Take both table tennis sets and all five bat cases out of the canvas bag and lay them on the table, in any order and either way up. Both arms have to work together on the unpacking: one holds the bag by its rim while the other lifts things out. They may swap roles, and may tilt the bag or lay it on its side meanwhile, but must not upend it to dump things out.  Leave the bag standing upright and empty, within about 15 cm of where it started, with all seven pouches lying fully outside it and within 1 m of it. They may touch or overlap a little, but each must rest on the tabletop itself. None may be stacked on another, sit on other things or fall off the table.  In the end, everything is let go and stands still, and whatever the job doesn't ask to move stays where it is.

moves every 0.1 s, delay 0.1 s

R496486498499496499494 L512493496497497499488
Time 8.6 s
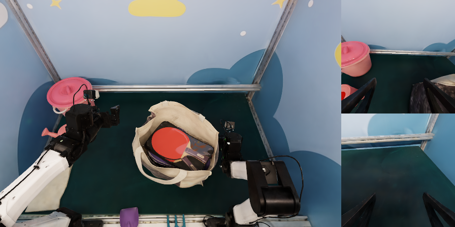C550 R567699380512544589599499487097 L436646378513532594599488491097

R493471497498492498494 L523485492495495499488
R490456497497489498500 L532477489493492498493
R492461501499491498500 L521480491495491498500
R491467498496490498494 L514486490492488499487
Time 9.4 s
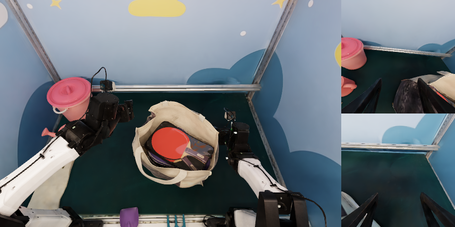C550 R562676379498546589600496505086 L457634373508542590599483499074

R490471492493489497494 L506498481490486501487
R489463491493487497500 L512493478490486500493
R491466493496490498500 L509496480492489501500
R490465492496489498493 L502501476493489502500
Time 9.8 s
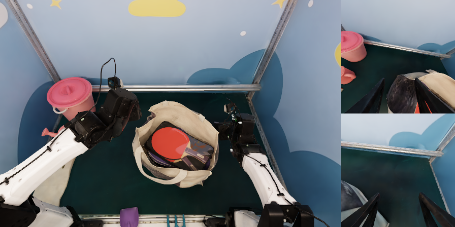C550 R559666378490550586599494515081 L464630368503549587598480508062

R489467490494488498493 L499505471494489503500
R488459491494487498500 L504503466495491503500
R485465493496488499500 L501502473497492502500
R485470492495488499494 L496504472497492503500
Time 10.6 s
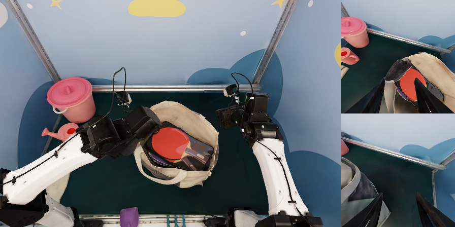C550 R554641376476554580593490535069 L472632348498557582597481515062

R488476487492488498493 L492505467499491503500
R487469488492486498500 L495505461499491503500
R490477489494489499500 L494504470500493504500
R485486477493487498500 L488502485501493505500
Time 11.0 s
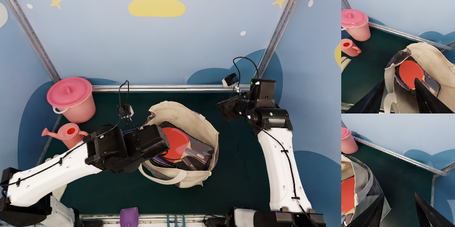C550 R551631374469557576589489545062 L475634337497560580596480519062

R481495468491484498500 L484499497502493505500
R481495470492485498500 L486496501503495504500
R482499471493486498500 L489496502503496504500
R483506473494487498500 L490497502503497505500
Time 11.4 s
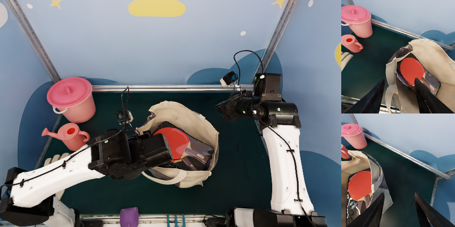C550 R548629367462562568583489555062 L474635335494561579595479523062

R484508475494488499500 L490497502503498505500
R485505477496490499500 L491496502503498505500
R487503478497491500500 L491496503504498505500
R488501480498492500500 L492496502504498505500
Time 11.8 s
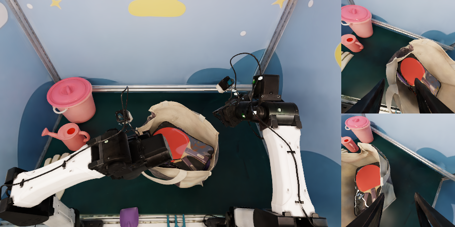C550 R544631362458566562578491562062 L473635335494561579595480523062

R489502482498493500500 L491497502503498505500
R489503484498494500500 L492497502503498505500
R489504484498494500500 L491497503503498505500
R490503485498494501500 L492497502503498505500
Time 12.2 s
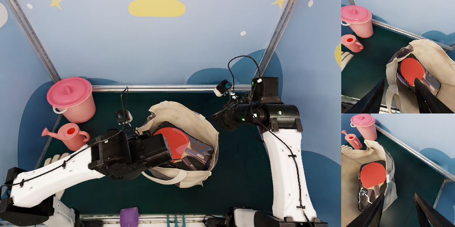C550 R543632359456567560575490566062 L473635335494561579595479523062

R492502488498495501500 L492497502503498505500
R493501490498496501500 L492497502503498505500
R494501492499497501500 L491497503503498505500
R494500493499497501500 L492497503503498505500
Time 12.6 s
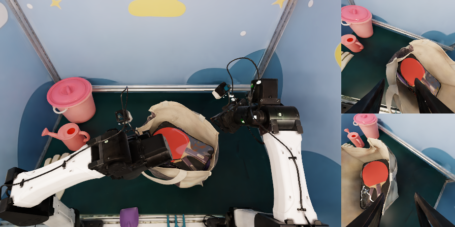C550 R542632357455568558574491567062 L473635336493560579595480523062

R495500493499497501500 L493497502503499504500
R495499493499497501500 L494498502502499504500
R495499494499497501500 L494498502502499504500
R495499494 L495498501502499504500
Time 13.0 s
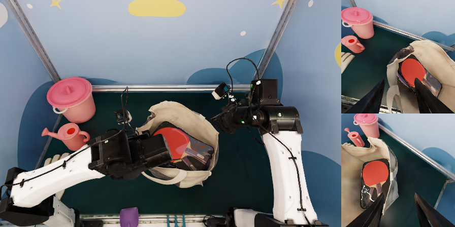C550 R542632357455568558573491567062 L473634336493560580595480523062

R495498494 L495498501502499504500
R495498494 L495498501502499503500
R495498495 L495498502502499503500
R495498495 L495498502502499503500
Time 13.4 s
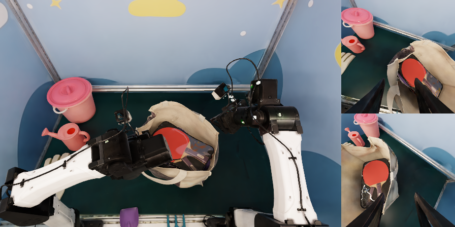C550 R542633357455568557573491568062 L472634336492560580595481524062

R495498495 L495498502502499503500
R495498495 L495498501502499503500
R495498495 L495498501502499503500
R495498495 L495498501502499503500
R495498495 L495498502502499503500
R497497496 L495498502502499503500
R498497498 L496498501502499503500
R499497498 L496499501501499503500
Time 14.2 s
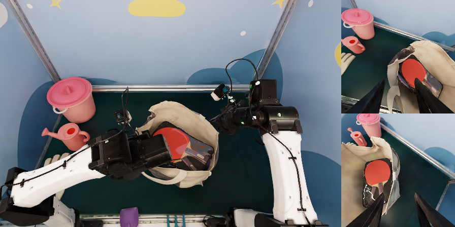C550 R541633356454569556572493569062 L472634336492559580595481524062

R499497499 L496499501
R499497499 L497499501
R500497499 L497498501
R500497499 L497498501
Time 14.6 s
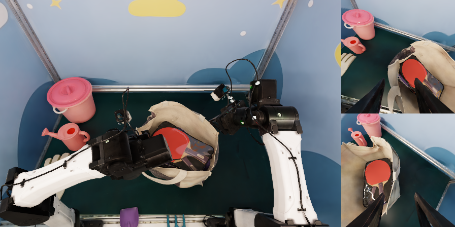C550 R541633356453569556572493569062 L472634336491559580595482524062

R500497499 L497499501
R500497499 L497499501
R500497499 L497499501
R496510504500500499500 L496513506499498504500
R492523509498500498500 L494525512496496505500
R491528512498501497500 L493530513495495506500
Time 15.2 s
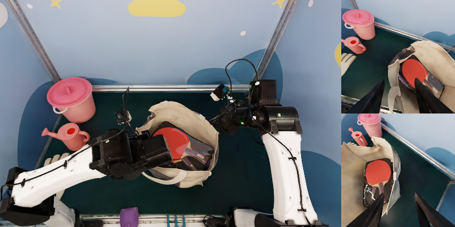C550 R539635355452569554570493571062 L471637337488560579595485526062

R495530516497503496500 L495530513494495505505
R498526519499504496500 L499528510494497504505
R499524519499504496500 L500528509493498504500
R499523518499504497500 L500526508494498504500
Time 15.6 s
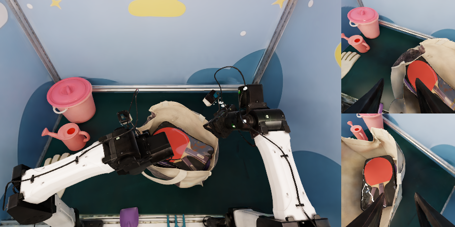C550 R536642357453572552569493572062 L469644341481562576594489532065

R500520516499504497500 L500522506494499503500
R501516514499504497500 L500517504495500503500
R502515513499504497500 L499515503496500502500
R502515512499504498500 L499515503496501502500
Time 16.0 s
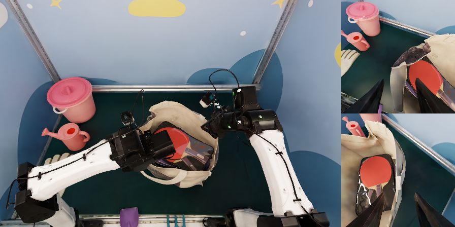C550 R535646359455573552569492572062 L469648343480564574594490534065

R502517511498504498500 L498516503496501502500
R501518511497504498500 L498515503496501501500
R501517511498503497500 L498513503496501501500
R501515510498503498500 L498509502497501500500
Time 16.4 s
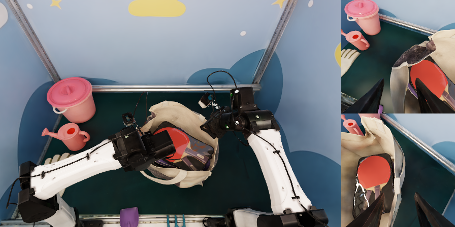C550 R535648360456573551570492571062 L469652344479566572594493534065

R502512509498503498492 L498506501498501500492
R503511508498503498492 L498505500498501500492
R503511507498503498485 L497505499497501501485
R503511506498503498485 L495505499497501502485
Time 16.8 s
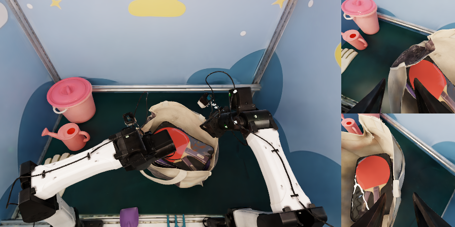C550 R535649361456573552570491571050 L470652345481565573594490533054

R502511506498503498485 L494505498497501502485
R502511506498503498485 L494505498497500502485
R503511505498503499485 L494505498497500502485
R503511505497503499485 L493505498497500503485
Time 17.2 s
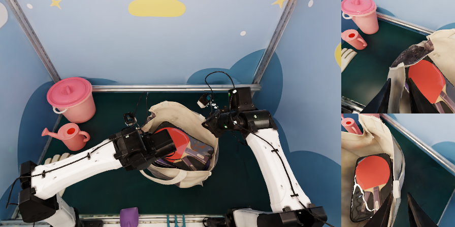C550 R534649362456573552570491571026 L471652345481565573594490533031

R503511504497503499485 L493505497497500503485
R502511503496502500487 L495505498497501502485
R500511500496501501490 L497506498497501502487
R499511500495501501491 L497507498497500502489
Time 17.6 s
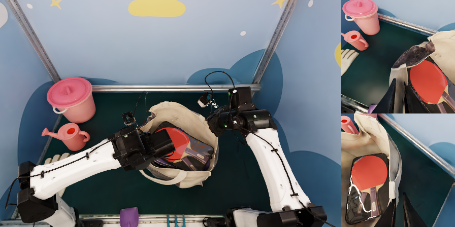C550 R535649363458573554569487571014 L469652344480565573594492533017

R499511500495503502491 L497507498497500501490
R499511500494504502495 L497507498497500501494
R499511501494504502495 L498507498497500501494
R500511501494505503495 L497507498497500501494
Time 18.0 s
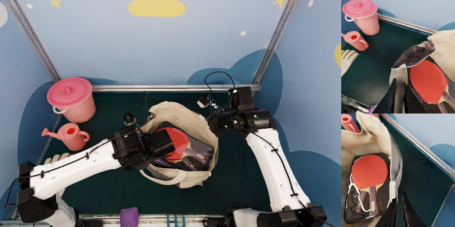C550 R535649363458573554568486572013 L469652344480565573594493533016

R499511501494505503490 L497507498497500501490
R499511501494505503490 L497507498
R500511501494505503490 L497507498497500501490
R499511501494505503490 L497507498497500501490
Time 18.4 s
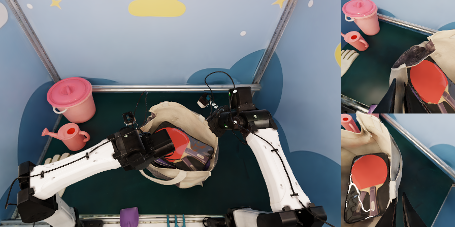C550 R535649363458573554568486572013 L469652344480565573594493532016

R499511500494505503490 L497507498497500501490
R500511501494505503490 L498507498
R500511501494505503490 L498506498
R500510501494505503490 L499506499
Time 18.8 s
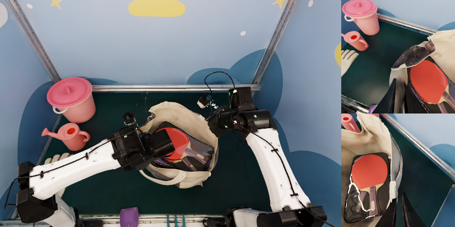C550 R535649362458573553568486572013 L469652344480565573594493532016

R500510501494505503490 L499506499
R499499504498504502490 L505486502501500495490
R499489507503503502490 L512467505504500490490
R499478510507502502490 L511457518507501487490
R499467515511501502490 L511448531510501482490
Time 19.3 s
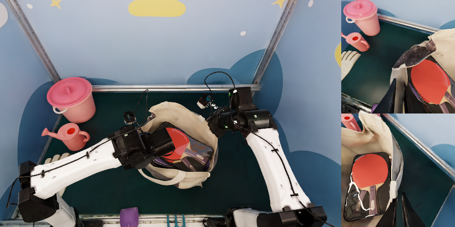C550 R535648362458574553567487573012 L469651345478567571595498531016

R496460526514502502490 L507455539512501482490
R492453537518502502490 L503463543513500483490
R490451537520500502490 L502467539514498484490
R487457537519500503490 L499476527513497487490
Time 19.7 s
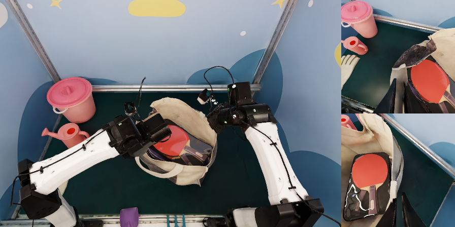C550 R535647367460575553570488570012 L468649353483569570596497526016

R485463536517500503490 L497485515511496490490
R486473527514500504490 L495492508509496493490
R489481521511501504490 L495496506507497495490
R492485518510501505490 L497495505506497497490
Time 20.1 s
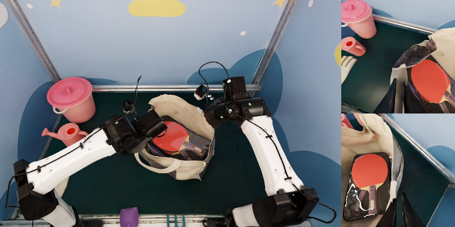C550 R533646369462575553568484571012 L467651354484568571596494527015

R494490516508502506490 L497498505505497499490
R494495515506502505490 L496501505504497500490
R494498514505502505490 L495503505504497501490
R494500513504502505490 L494504504503497501490
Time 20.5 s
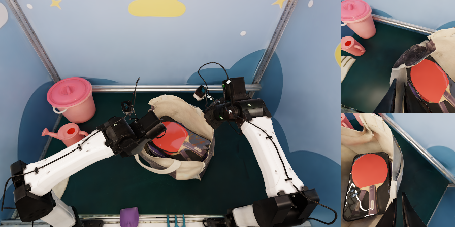C550 R533647369462575554568484571012 L467651354485568572596492527015

R494499513504502505490 L494503504503497502490
R495500512503502505490 L494502505503497502490
R495503512502502505490 L494502505503497502490
R495506511501502504490 L494502505502497502490
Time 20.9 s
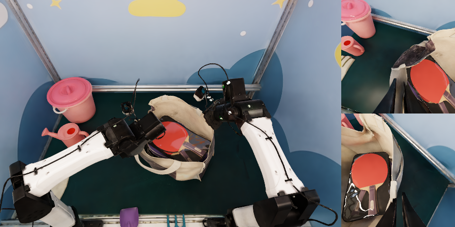C550 R533647369462575554569484571012 L467651354486568572596492527015

R495508510500502504490 L494502505502497502490
R495508511500501504490 L494502505502497502490
R494507511500501504490 L494502505502497502490
R494507511500501504490 L494502505502497502490
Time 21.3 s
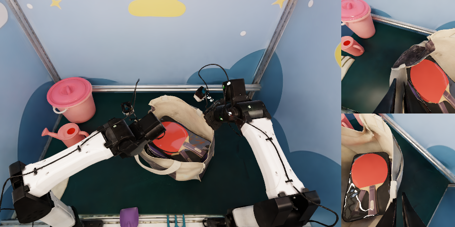C550 R534647369462575554569484571012 L467651354486567572596492527015

R494507511500501504490 L494502505502497502490
R494507511500501504490 L494502505502497502490
R494507511500501504490 L494502505502497502490
R494507511500501504490 L494502505502497502490
R494507511500501504490 L494502505502497502490
R494507511500501504506 L497501503501498501540
R494507511500501504500 L500500500500500500540
R494507511500501504500 L500499500500500500540
R494506511501501504500 L502497500501500499513
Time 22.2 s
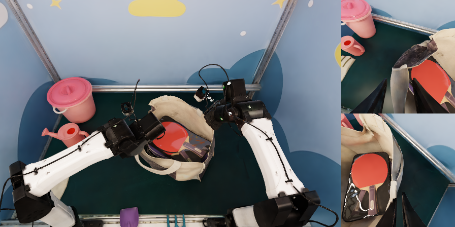C550 R534647369462575554569484571012 L466652354485568572596492527058

R493508511500502504500 L502483494501500499507
R493509510499503504500 L502469489
R492509510498503505500 L503456484
R492509510498503505500 L502465487
